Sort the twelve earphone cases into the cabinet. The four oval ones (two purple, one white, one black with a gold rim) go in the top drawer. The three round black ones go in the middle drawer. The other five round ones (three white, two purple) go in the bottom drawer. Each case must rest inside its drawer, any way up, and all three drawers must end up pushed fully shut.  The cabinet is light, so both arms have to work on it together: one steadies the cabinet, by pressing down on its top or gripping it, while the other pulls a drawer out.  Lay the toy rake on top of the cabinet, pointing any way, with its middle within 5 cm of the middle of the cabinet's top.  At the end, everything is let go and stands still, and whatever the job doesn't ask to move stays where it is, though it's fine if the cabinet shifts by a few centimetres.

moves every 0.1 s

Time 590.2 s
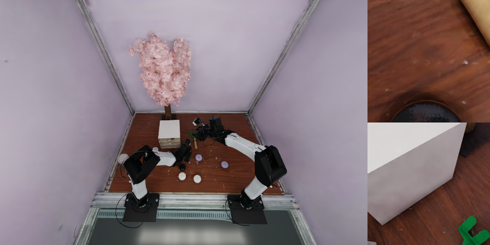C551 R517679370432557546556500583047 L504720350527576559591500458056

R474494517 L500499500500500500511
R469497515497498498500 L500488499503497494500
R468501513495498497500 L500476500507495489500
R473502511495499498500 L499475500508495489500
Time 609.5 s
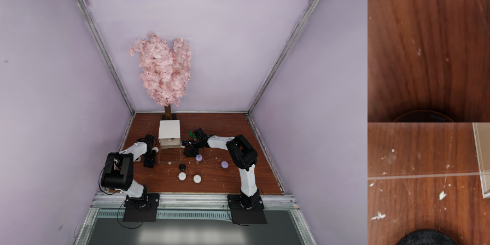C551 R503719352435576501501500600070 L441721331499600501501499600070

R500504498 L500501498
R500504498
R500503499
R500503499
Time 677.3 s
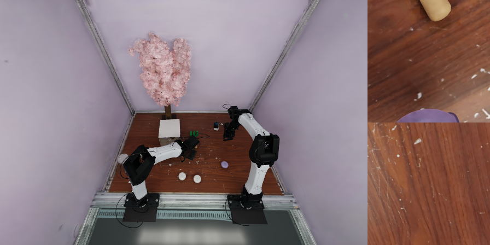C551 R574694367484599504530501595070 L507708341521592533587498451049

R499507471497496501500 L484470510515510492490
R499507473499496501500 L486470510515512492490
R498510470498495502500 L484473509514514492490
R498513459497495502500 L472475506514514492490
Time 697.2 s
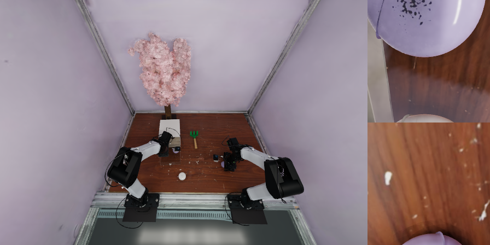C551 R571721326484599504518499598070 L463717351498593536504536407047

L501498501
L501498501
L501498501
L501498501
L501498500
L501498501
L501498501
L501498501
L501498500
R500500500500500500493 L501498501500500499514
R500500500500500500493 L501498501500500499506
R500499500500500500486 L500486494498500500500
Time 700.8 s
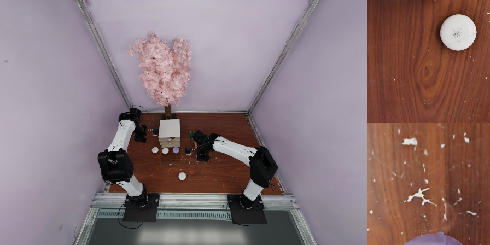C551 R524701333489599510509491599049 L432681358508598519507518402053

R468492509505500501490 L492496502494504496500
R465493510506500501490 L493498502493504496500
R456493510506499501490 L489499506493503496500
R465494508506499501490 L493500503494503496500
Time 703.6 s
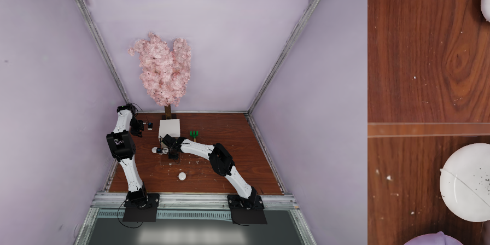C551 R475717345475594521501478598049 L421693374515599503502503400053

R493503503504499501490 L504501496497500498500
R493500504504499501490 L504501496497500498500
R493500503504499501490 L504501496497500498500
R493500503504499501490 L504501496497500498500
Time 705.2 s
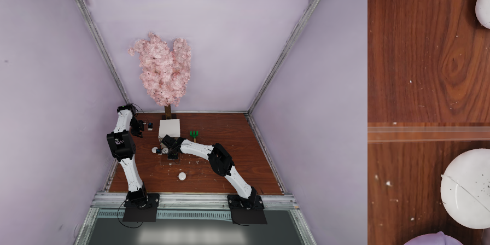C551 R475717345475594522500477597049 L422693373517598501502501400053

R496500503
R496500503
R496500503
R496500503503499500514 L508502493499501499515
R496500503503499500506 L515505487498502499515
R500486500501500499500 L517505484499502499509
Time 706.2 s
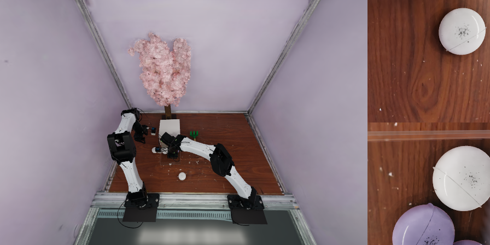C551 R476710344478595521500479598055 L429697364520598494497495400068

R522459474496505499500 L515498492504502500500
R522459468496504500500 L515498494505502501500
R523464464495504501500 L515499494505502501500
R524472461494503500500 L514500493505502501500
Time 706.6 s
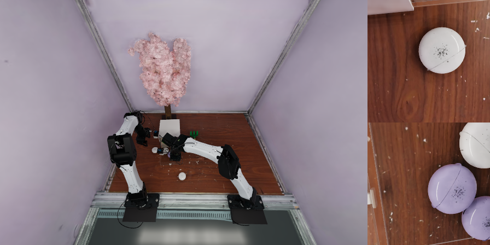C551 R482702335481597517503483598055 L434699359520598493494494400068

R524481458493502500500 L514501494505503501500
R522486457492501500500 L514502494505503501500
R521488457492501500500 L514502494506503501500
R519491458492501501500 L511506497506503501500
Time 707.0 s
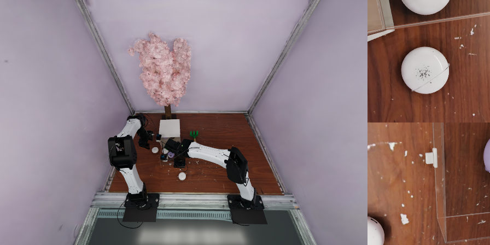C551 R490701322485598510502490599055 L438701354519598492489494401068

R519494459492500502500 L508508501506503501500
R517496462492500502500 L505509504506503501500
R510494473494500504500 L503507506506503501500
R504498482496500505500 L503506506506503501500
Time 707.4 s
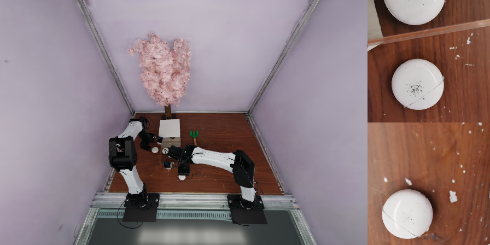C551 R496704311488599502501498600055 L440705353519598493488495401068

R502501488498501505500 L502505507506503502500
R501503491499501505500 L502505506506504502500
R499501492499501505500 L502504506506504502500
R497498494500500506500 L501502505506504502500
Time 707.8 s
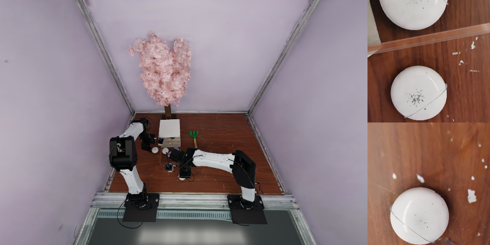C551 R498709309488599500501500600055 L441708353519598494486496401068

R497496495500500506500 L500501505505503502500
R497495495500500505500 L500500506505503502500
R498495494500500505500 L500500506505503502500
R498495494500500505500 L500501505505503502500
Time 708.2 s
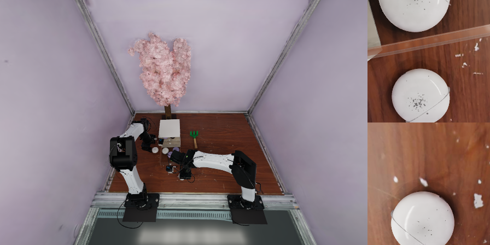C551 R498711308487599500501500600055 L441709353519598494485497401068

R499494494500501504500 L500501504504503502500
R497491496500501504500 L499499504504503502500
R496489497500501505500 L499498505504503502500
R497489498500500505500 L499498504504502502500
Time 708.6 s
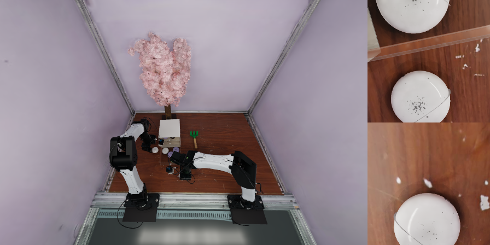C551 R498712307487599500501500600055 L441709353519598495484498401068

R498489498500500504500 L499498504504502502500
R498488497500500504500 L499498504503502502500
R498488498500500504500 L499497504504502502500
R498488498500500504500 L499497504504502502500
R498488498500500504500 L499497504503502502500
R499488497500500504500 L499496504503502502500
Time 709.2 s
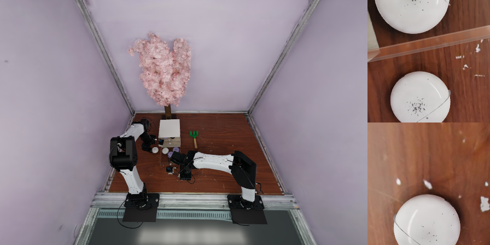C551 R498712307486599500501500600055 L441710353519598495484498401068

R499488498500500504500 L499496504503502502500
R499489498500500503500 L499496504503502502500
R499492498 L499496504503502502500
R499494498 L499496504503502502500
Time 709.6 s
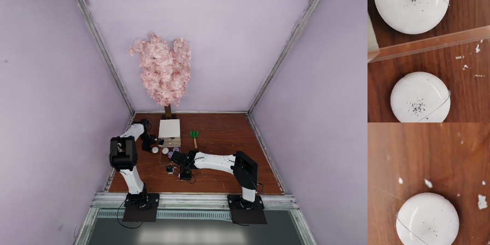C551 R498711307485599501501499600055 L441710353519598495484498401068

R499494498 L499496504503502502500
R499494498 L498496504503501502500
R499494498 L498497504503501501500
R499494498 L498498504
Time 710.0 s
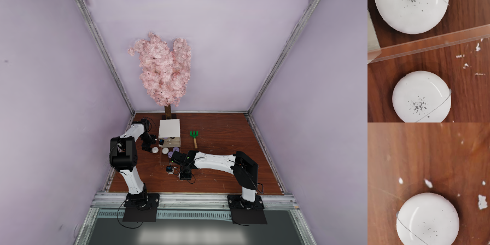C551 R498711307485599501501499600055 L441709353518598496482499402068

R499494498 L498498503
R499495499 L498499503
R500496499 L498499503
L498498503
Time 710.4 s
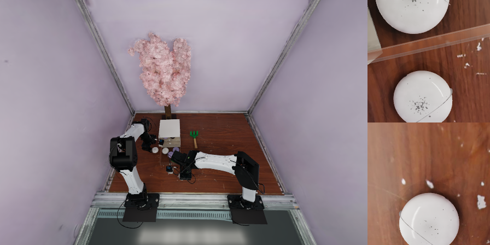C551 R497709307483599501501499600055 L441709353518598496482499402068

L498498503
L498498502
L498498502
L498499502
L498499502
L498499502
R498510500500500500516 L500508502
R497517500500500500516 L501516502
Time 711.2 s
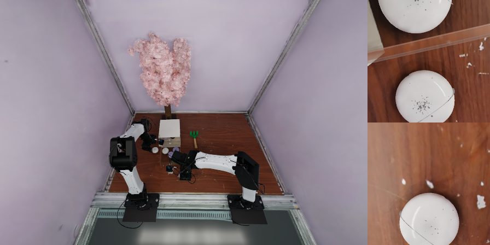C551 R497709307483599501501499600065 L441710354518598497482500402068

R496523500500500500510 L502521501
R497521500 L502517501
R496522501 L502516502
R497524501 L502517501
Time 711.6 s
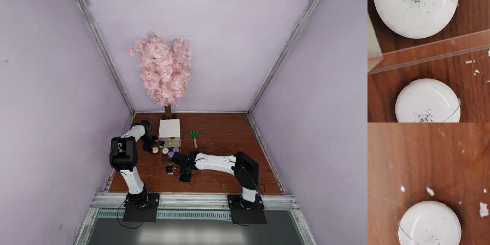C551 R496712307481598502501499600070 L442713354518598499481502402068

R497526500 L502519499
R499525499499500497500 L502518499
R499524499499500497500 L501519499497498501500
R499523500499500497500 L501519498497498500500
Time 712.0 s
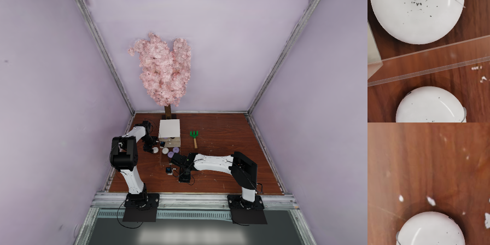C551 R495715307481598502501499600070 L443715355518598500480503402068

R500522500499501497500 L501518497497498500500
R501522500499501497500 L501517497497498500500
R501521500499500497500 L501516498497498500500
R501520500499500497500 L501514498497498500500
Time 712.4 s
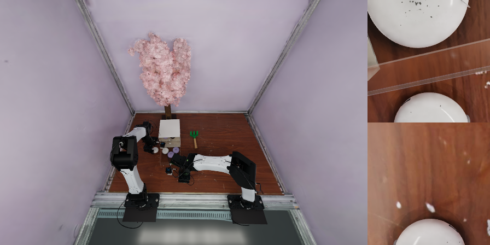C551 R495716307481598502501499600070 L443717355518598500480504402068

R502518500499500497500 L501513497497498500500
R502517499499500497500 L501512496497498500500
R503516499499500497500 L501511496496498500500
R503516499499500497500 L501511496496498500500
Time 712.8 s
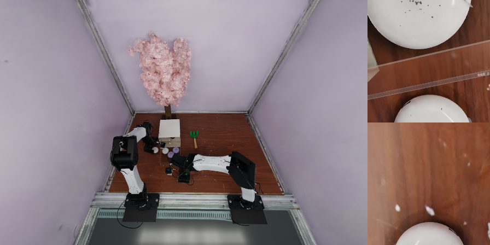C551 R495717307480598502501499600070 L443718355518598500480504402068

R503516499499500497500 L501510496496498500500
R502516499499500497500 L501510496496498500500
R502515499499500497500 L501510496496498500500
R502515499499500497500 L501510496496498500500
R503515500499500497500 L501510496496498500500
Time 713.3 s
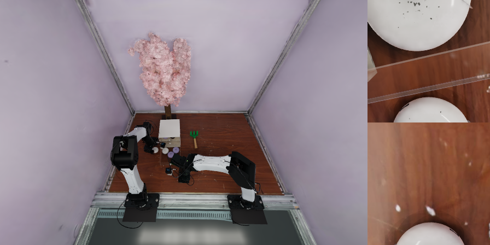C551 R495717307480598502501499600070 L443719354518598499480503402068

R503515500499500497500 L501508497497498500500
R503515500499500497500 L500505498
R503515500499500497500
R503515500499500497500
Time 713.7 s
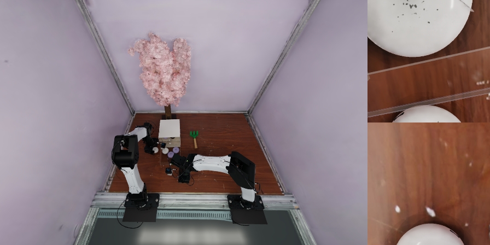C551 R495718307481598501501499600070 L443720354518598498481501402068

R503514499499500497500
R502509500
R500504500
hold
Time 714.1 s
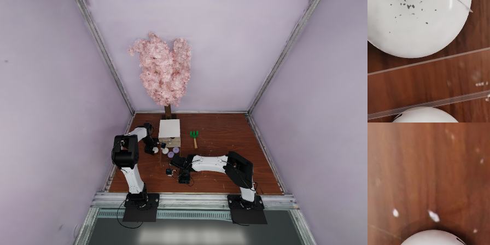C551 R496721306483599501501500600070 L443720354518598498482501402068

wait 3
L500500500500500500493
L500500500500500500493
L500499500500500500486
L500499500500500500486
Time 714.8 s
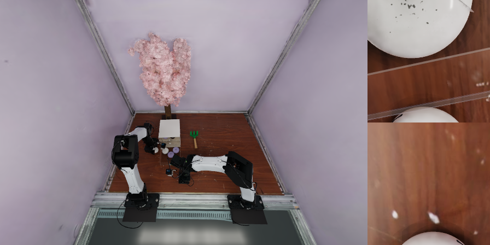C551 R496721306483599500501500600070 L443720354518598498482501402053

L500499500500500500486
L500499500500500500486
L500499500500500500486
L500499500500500500486
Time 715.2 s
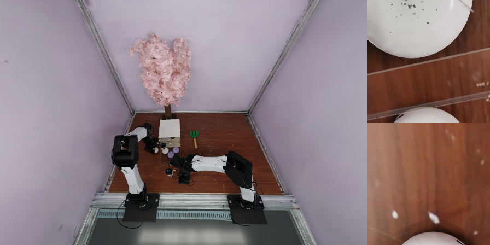C551 R496721306483599500501500600070 L443720354518598498482501402048

L499478495501496499493
L499457491502493499493
L501439482505488498493
L504427477507485497490
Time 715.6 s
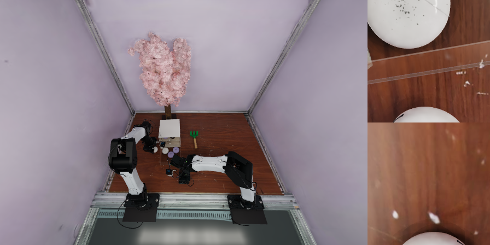C551 R496721306483599500501500600070 L443710351518598502488504401048

L516440476505485498490
L528459475499487498490
L534476478495490499490
L536493483492491502490
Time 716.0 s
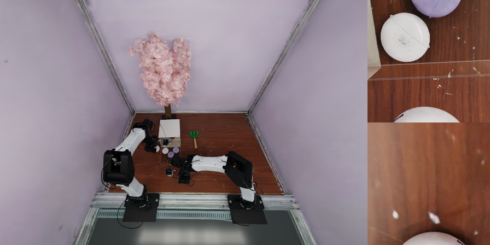C551 R496721306483599500501500600070 L451699344518598504498505400048

L535501489493491504490
L535507494493492506490
L528518493490494508490
L519524491489495510490
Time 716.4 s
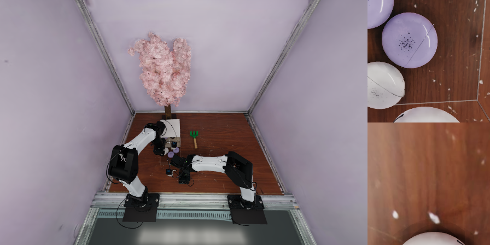C551 R496721306483599500501500600070 L463703340512599494501494400048

L512523490490496510490
L505519493493497507490
L500516496496497505490
L497514498497498503490
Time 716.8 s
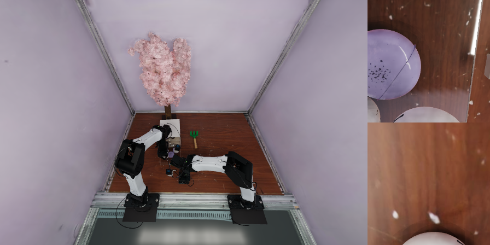C551 R496721306483599500501500600070 L465711337505599485504485401048

L497514498498499503490
L498513500
L499511500
L499509501500501501490
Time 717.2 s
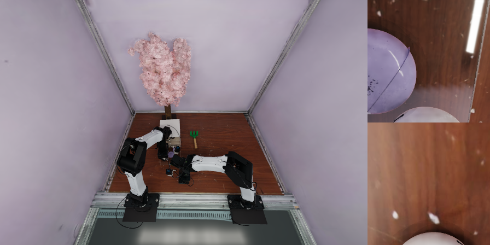C551 R495721306483599500501500600070 L464715336503598482505482402048

L499509501
L500510501499501501490
L499508500
L500505501
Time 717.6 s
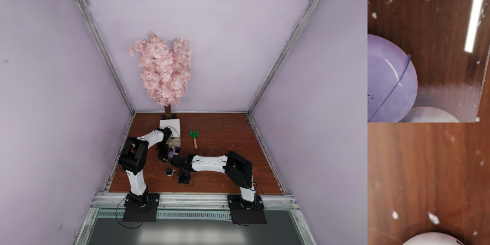C551 R495721306483599501501500600070 L464717336502598481505481402048

hold
hold
hold
hold
R500500501500500500493 L500500500501501501514
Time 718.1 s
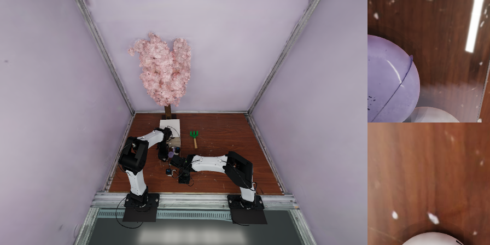C551 R495721307483599501501500600069 L464718336502598482505481402050

R500500500500500500493 L500500500500501500506
R500500500500500500486 L499485498499500501500
R501500500500500500486 L498470497
R501500500500500500486 L495457498500496500500
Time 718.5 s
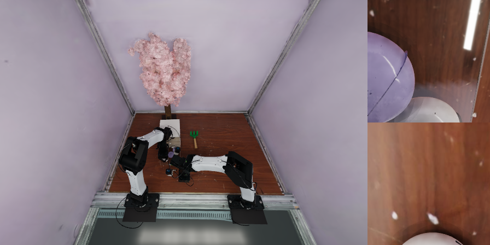C551 R495721307483599501501500600051 L464715336501598480505480402054

R501500500500500500486 L493449500502493500500
R501499500500500500486 L486447499503489500500
R501499500500500500486 L480449497502485500500
R502485500499500499493 L474457497501484500500
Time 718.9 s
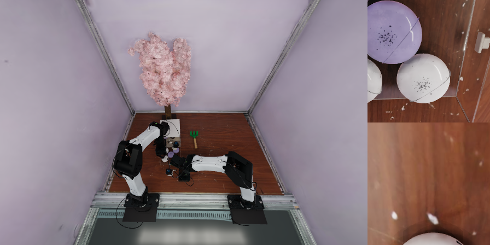C551 R495721307483599501501500600047 L461702338503599484514484402054

R502470499499500497493 L472463497500484500500
R502462499499500497493 L475470498500487500500
R499459506499500499490 L475472499500487499500
R498459512499500500490 L475472499501488499500
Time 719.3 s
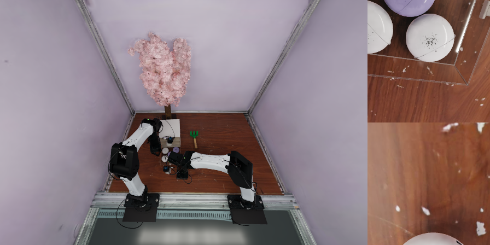C551 R492711308483599501501500600047 L453695338505599484527483405054

R497460516499500501490 L475472500502488499500
R497467526498500502490 L474472500502488499500
R501477533496499500490 L473474500501488499500
R503487534494498499490 L473476500501488499500
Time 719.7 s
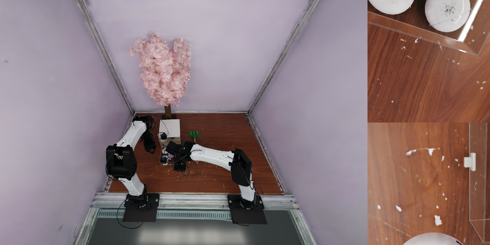C551 R488699318479598502503498600047 L445690340507599485539484409054

R502497534492496499490 L472479498500489499500
R500502532490495500490 L471483496499489499500
R498505529490495501490 L472486496499490499500
R495514526488494502490 L475493496499492499500
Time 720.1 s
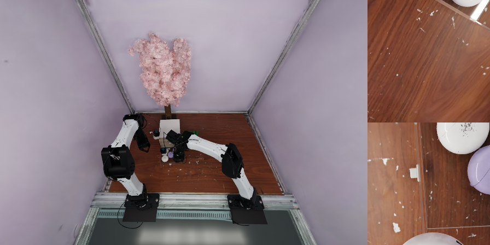C551 R486700331478597497502503600047 L435687340509599486551483416054

R494521521487493502490 L478498496499494499500
R493525516487493502490 L481502496499496499500
R497518508490494501490 L487502496
R502516499490495501490 L491507496
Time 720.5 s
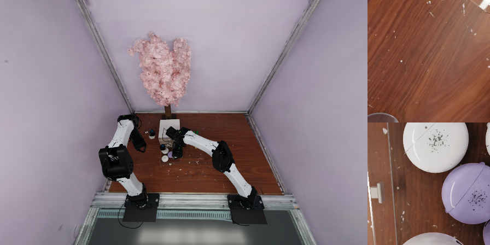C551 R483708338477597488498512599047 L430687339510598485556482419054

R504513495491495502490 L493509497
R503513495491496502490 L493511498
R504516497491497502490 L492509500
R505517498492498501490 L493507501
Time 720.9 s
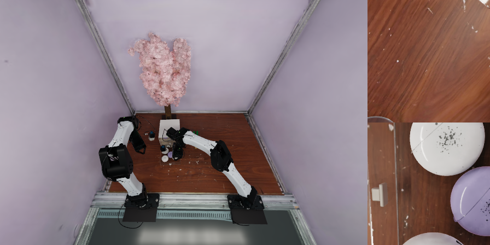C551 R483712337477596483495517598047 L429690338510598484556481419054

R504514498493498501490 L493506501
R504512498493498502490 L494505501
R504513497493498502490 L494505500
R504513498493498502490 L494505500
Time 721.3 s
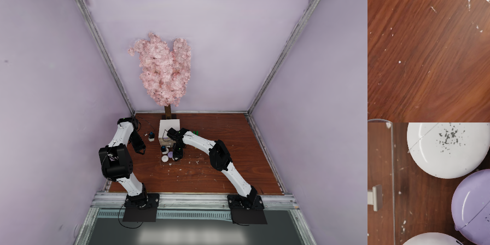C551 R483714337477595480494519598047 L429692338510598484555481419054

R505513498493499501490 L495504500
R505511497494499500490 L495502500
R505508497495499500490 L496501501
R504505497495499501490 L496500500
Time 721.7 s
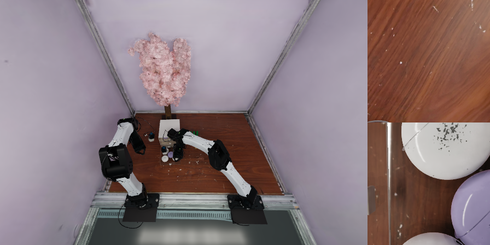C551 R484717337477595478493521598047 L428693339510598485555482419054

R504503497496499501490 L496500500
R504503498496499501490 L496500499
R504503498496500501490 L496500499
R504503498496500501490 L496500499
R504503498496500501490 L496499499
R504503497495500501490 L496499499
R505503497495500501490 L497499500
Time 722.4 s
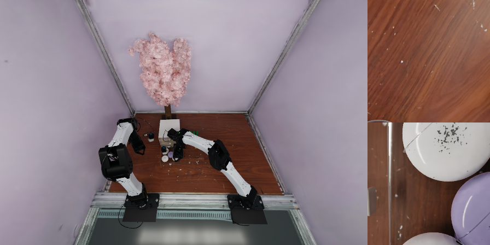C551 R483716337476594477493522597047 L428693338510598485555482419054

R505503497496499500490
R505503497496499500490
R504503497497499500490
R504503497497500500490
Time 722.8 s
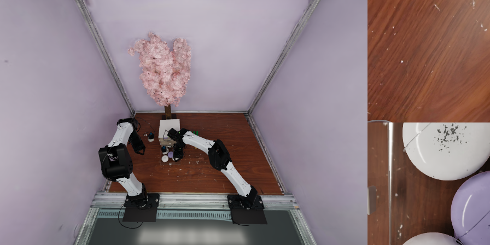C551 R483716337476594477493522597047 L428693338510598485555482419054

R504503497497500500490
R504503497497500500490
R504502498497500500490
R503502498497500500490
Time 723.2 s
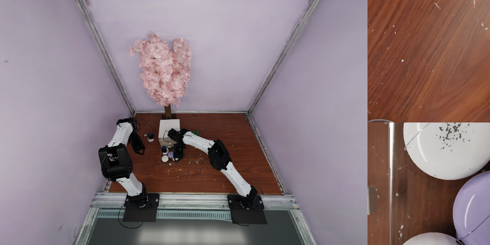C551 R484717337476594476493523597047 L427693338510598485555482418054

R503501498
R503501498
R503502498
R503501498
R504501498
R504502498
R504502498
R503501498
R504501499498500500514
R504501499498500500506
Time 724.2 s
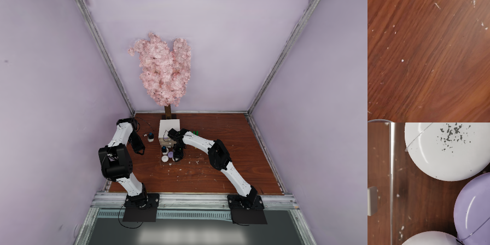C551 R483717337476594476493523597053 L427693338510598485555482418054

R501489501502506503500
R498477504507513505500
R499465506510519506500
R499455508512523506500
